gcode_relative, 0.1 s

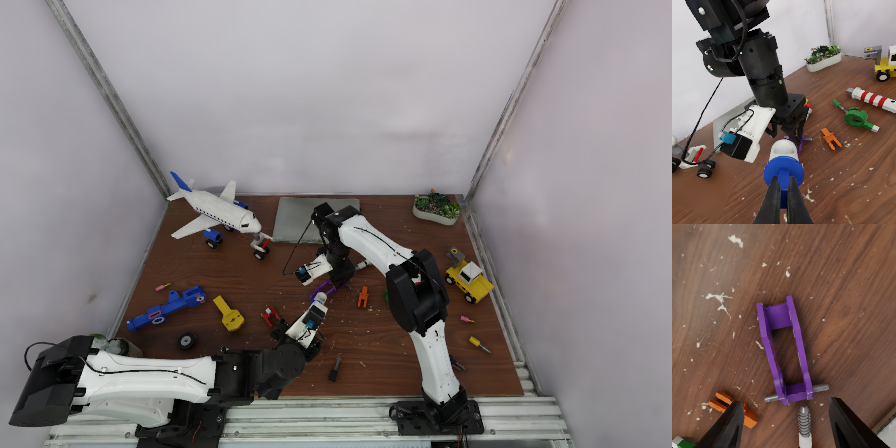R 341 -50 88, -5 14 -99, 88 48 2, 61. L 180 -8 215, 88 -41 -23, -47 -82 -33, 6. Camera -120 -53 896, 63 -1 -78, -1 -100 1

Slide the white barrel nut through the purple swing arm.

T1 G91 G1 X-0.9 Y1.7 Z-1.9 A0.2 B0.1 C1.0 S60.6
T2 G91 G1 X0.0 Y0.0 Z0.0 A0.0 B0.0 C0.0 S0.0
